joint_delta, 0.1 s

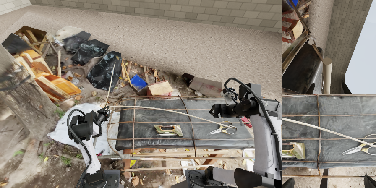R joints -13 78 99 -84 -7 -11, 280 -354 302, 47 1 -88, -1 -100 -2, 92. L joints 15 125 42 68 33 -91, 478 341 38, 92 -31 -22, 26 8 96, 31. Camera -68 70 872, 64 1 -76, 0 -100 -1

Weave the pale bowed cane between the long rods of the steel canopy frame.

L488518531490489497499
